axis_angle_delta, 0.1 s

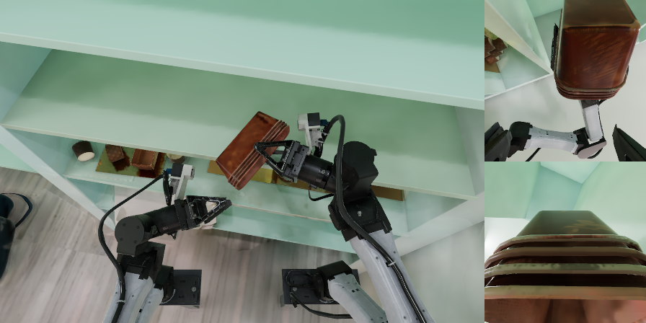R 234 -32 383, 43 90 -4, 31 -19 -93, 72. L 144 51 312, 24 -95 18, -33 9 94, 91. Camera -84 20 917, 48 -2 -88, 0 -100 2

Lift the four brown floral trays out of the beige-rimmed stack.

right gripper: 7.0
left position: 0.2 -0.4 2.1; rotation: -0.96 0.24 0.15 3.1; gripper: 9.2
